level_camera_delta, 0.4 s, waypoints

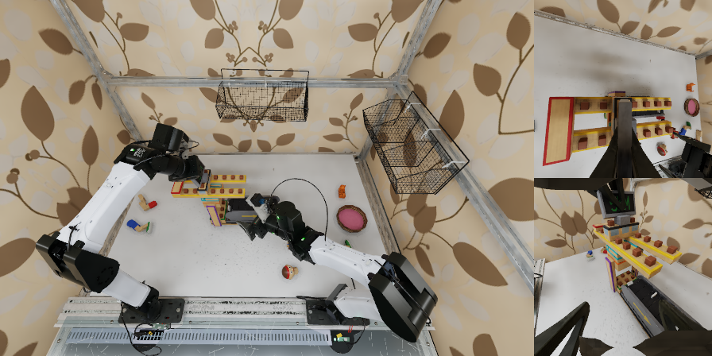R -66 663 381, -79 29 54, 56 1 83, 93. L -236 574 487, 26 82 51, 95 -30 0, 11. Camera 867, 0 78 63, 100 0 0

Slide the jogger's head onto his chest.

R500500500500500500501 L500500500500500500517
